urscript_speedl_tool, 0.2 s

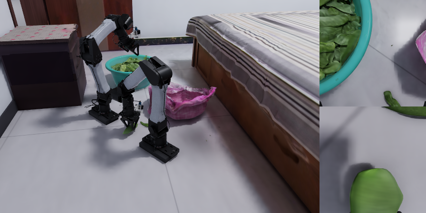R -158 763 1093, 4 100 -1, 86 -4 -51, 38. L -173 469 1498, 34 86 37, 71 2 -70, 95. Camera 797, 0 50 87, 100 0 0

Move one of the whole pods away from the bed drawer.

speedl(in_tool([-0.008, -0.017, 0.027, -0.01, 0.00, -0.05]), a=5) # right
rq_move(161) # right
speedl(in_tool([0.000, 0.000, 0.000, 0.00, 0.00, 0.00]), a=5) # left
rq_move(0) # left
